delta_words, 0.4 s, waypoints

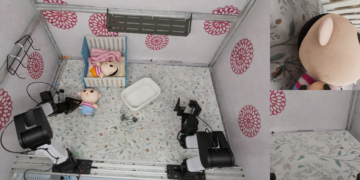R 320 839 441, 20 5 98, 98 -2 -20, 92. L -325 915 463, 66 53 53, 51 -84 19, 20. Camera 975, 2 85 52, 100 -2 0

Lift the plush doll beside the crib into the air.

R left 19 up 13 away 4 tipnear 1 ccw 6 tipright 7 close 12 L right 19 up 35 away 4 tipnear 1 tipleft 1 close 20
